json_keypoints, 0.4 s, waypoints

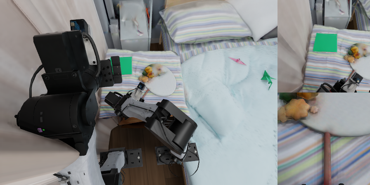R 302 18 276, 56 -43 -71, -63 -78 -3, 35. L 268 139 667, 76 0 -65, 0 -100 0, 95. Camera 28 37 1008, 38 -2 -92, -10 -100 -2
{"right": {"points": [234.8, 69.3, 360.5, 319.7, 39.5, 276.4, 285.0, -3.7, 274.9]}, "left": {"points": [176.6, 138.8, 745.0, 267.9, 81.3, 667.2, 268.4, 195.9, 667.5]}}

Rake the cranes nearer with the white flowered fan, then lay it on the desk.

{"right": {"points": [241.6, 58.3, 321.2, 324.8, 28.0, 235.9, 291.5, -14.7, 235.8]}, "left": {"points": [176.6, 138.8, 744.8, 267.9, 81.4, 667.0, 268.3, 196.0, 667.3]}}
